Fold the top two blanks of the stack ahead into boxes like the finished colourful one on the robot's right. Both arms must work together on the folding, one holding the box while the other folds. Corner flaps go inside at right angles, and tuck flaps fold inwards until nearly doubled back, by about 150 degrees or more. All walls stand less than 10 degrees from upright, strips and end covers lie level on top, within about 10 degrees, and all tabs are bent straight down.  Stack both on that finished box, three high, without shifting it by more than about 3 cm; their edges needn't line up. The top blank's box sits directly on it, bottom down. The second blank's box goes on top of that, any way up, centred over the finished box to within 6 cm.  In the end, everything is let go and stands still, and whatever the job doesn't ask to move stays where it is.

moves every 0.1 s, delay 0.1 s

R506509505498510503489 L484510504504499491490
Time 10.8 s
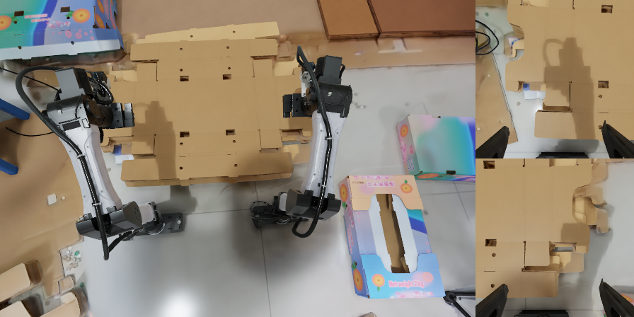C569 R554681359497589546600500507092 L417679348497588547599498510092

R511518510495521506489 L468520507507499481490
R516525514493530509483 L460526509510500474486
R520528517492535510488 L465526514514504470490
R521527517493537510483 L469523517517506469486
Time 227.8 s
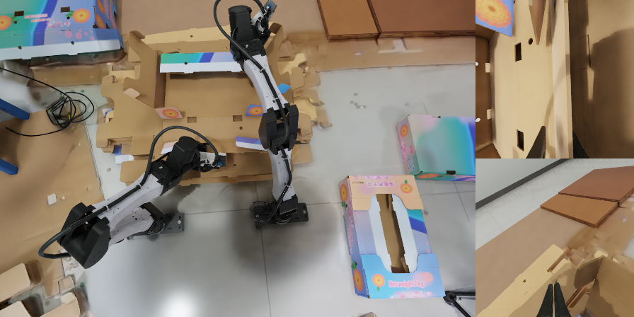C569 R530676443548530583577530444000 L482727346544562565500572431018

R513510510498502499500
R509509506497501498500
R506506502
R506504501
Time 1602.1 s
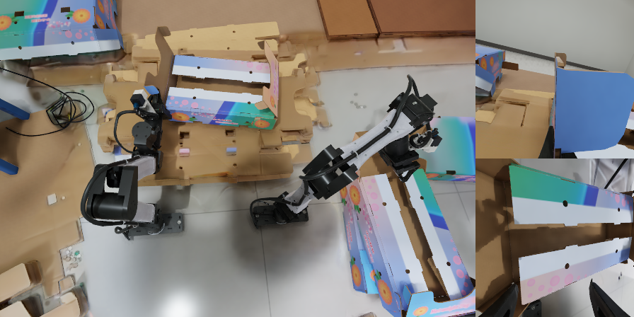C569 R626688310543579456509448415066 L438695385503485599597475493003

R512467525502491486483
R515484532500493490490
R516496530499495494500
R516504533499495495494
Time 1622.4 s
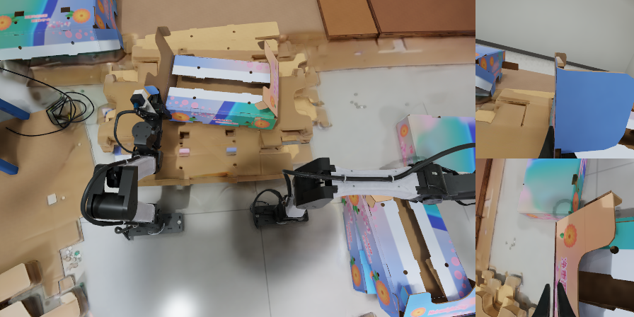C569 R640687310551574544517542411003 L438695385503485599597475494003

R490515504469501495500
R495528495469502497500
R499538488474504501500
R502538487478504502500
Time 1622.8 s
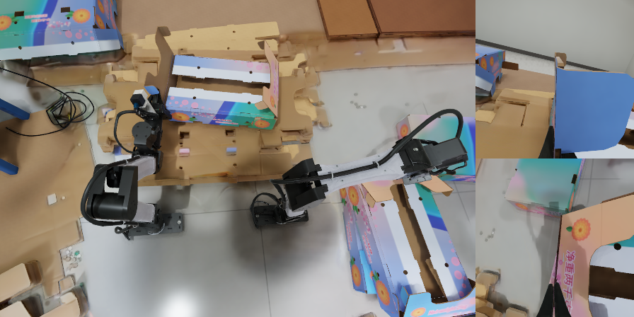C569 R636689315554580526524515404000 L438695385503485599597475494003

R503530486485504501500
R503526487490503501500
R502524487494502501500
R501522488496501501500
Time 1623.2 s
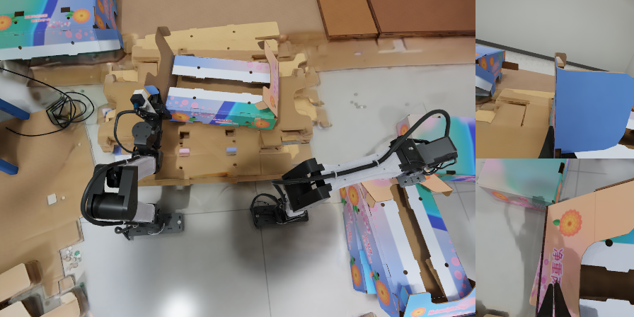C569 R636696313554582515522503403000 L438695385503485599597475494003

R500519488497502501500
R500516489497502501500
R500514490497502500500
R500515490498503501500
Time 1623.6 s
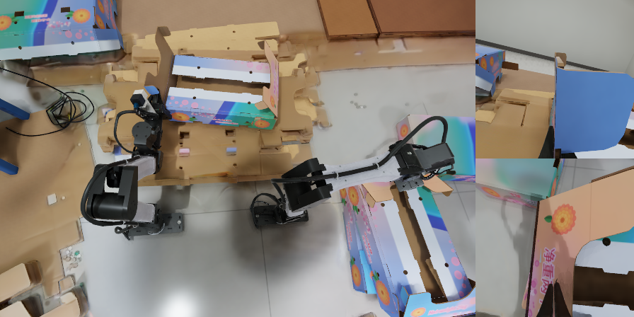C569 R637700310554583514522502402000 L438695385503485599597475494003

R499516490498503501500
R499516491498503501500
R499516492498503501500
R499516492498503501500
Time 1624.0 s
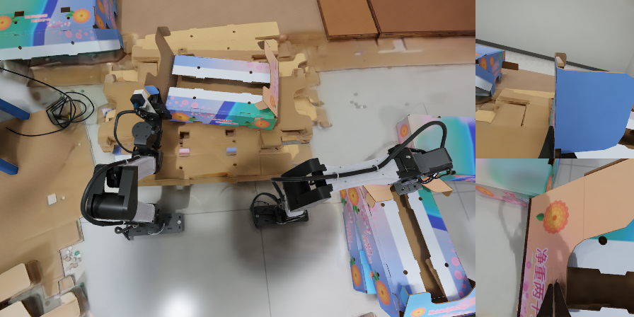C569 R637702308555583512520501402000 L438695385503485599597475494003

R499516492498503501500
R498517492498503501500
R498515493498503501500
R498512495498502501500
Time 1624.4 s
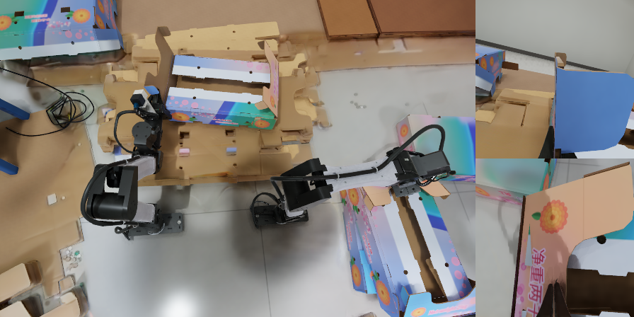C569 R638705307555583512519501402000 L438695385503485599597475494003

R498510495
R498509496
R498509496
R498509496
